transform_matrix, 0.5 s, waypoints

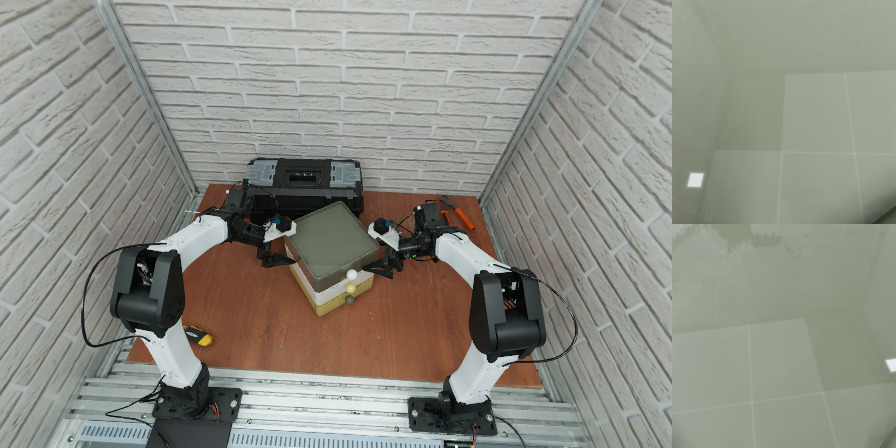R 353 -106 163, 9 87 -48, 99 -13 -5, 86. L 376 118 154, 13 -82 -56, -99 -6 -15, 92. Camera -123 -25 859, 64 2 -77, 4 -100 1
right matrix: 0.112 0.989 0.092 0.353 0.471 -0.135 0.872 -0.106 0.875 -0.054 -0.481 0.163; gripper: 0.086
left matrix: -0.083 -0.987 0.134 0.376 -0.576 -0.062 -0.815 0.118 0.813 -0.145 -0.563 0.154; gripper: 0.092

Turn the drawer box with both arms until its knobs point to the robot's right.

right matrix: -0.116 0.991 -0.073 0.387 0.429 0.116 0.896 -0.083 0.896 0.073 -0.438 0.170; gripper: 0.078
left matrix: 0.199 -0.900 0.389 0.317 -0.433 -0.437 -0.789 0.100 0.879 -0.012 -0.476 0.182
